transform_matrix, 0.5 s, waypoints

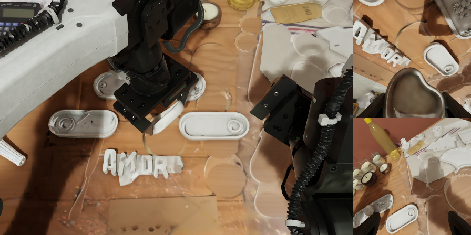R 289 -246 207, 83 -17 -52, -40 -85 -35, 91. L 302 -40 138, -7 -17 -98, 72 -69 7, 74. Camera 43 -66 625, 46 1 -89, 1 -100 0
right matrix: 0.383 -0.395 0.835 0.289 -0.501 -0.848 -0.172 -0.246 0.776 -0.352 -0.523 0.207; gripper: 0.091
left matrix: 0.687 0.723 -0.073 0.302 0.705 -0.688 -0.173 -0.040 -0.175 0.067 -0.982 0.138; gripper: 0.074

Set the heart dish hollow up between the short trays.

right matrix: 0.430 -0.630 0.647 0.304 -0.481 -0.766 -0.427 -0.302 0.764 -0.127 -0.632 0.197; gripper: 0.094
left matrix: 0.620 0.769 0.158 0.322 0.720 -0.637 0.274 -0.015 0.311 -0.056 -0.949 0.103; gripper: 0.056
